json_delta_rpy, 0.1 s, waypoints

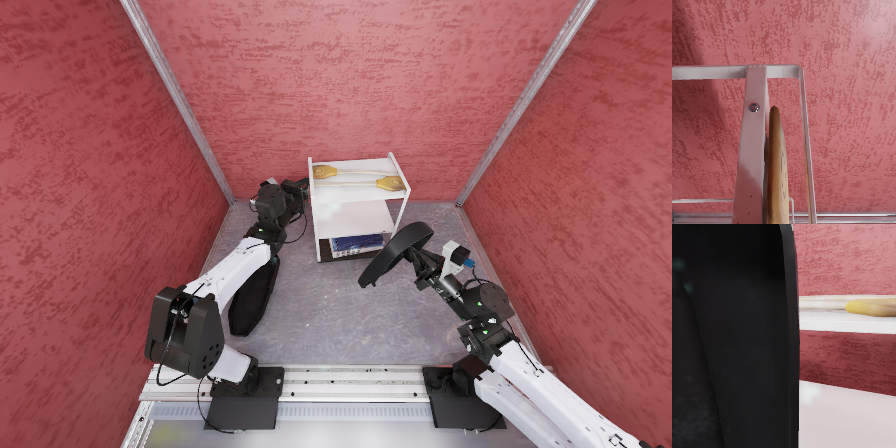R 261 -145 321, 78 59 20, 61 -79 -7, 4. L 488 149 355, 93 -37 0, -1 0 100, 0. Camera -52 59 797, 64 -1 -77, 0 -100 1

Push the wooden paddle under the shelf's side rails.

{"right": {"position": {"x": -2.0, "y": 0.0, "z": 6.0}, "rotation": {"roll": 0.2, "pitch": -0.5, "yaw": 0.2}, "grip": 0.00}, "left": {"position": {"x": -2.0, "y": 4.1, "z": -0.3}, "rotation": {"roll": 0.1, "pitch": 0.4, "yaw": 0.0}}}
